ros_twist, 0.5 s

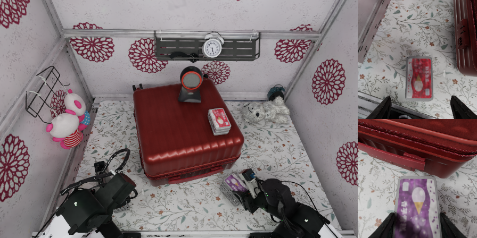R 169 -173 109, 63 46 -63, 59 -81 0, 60. L 132 296 180, 56 18 -81, 30 -95 0, 79. Camera -121 77 879, 64 -2 -77, -1 -100 1

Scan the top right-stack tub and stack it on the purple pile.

right_twist: {linear: {x: -0.001, y: -0.001, z: 0.000}, angular: {x: 0.00, y: 0.00, z: 0.00}}
right_gripper: {position: 0.049}
left_twist: {linear: {x: 0.000, y: 0.000, z: 0.000}, angular: {x: 0.00, y: 0.00, z: 0.00}}
left_gripper: {position: 0.080}
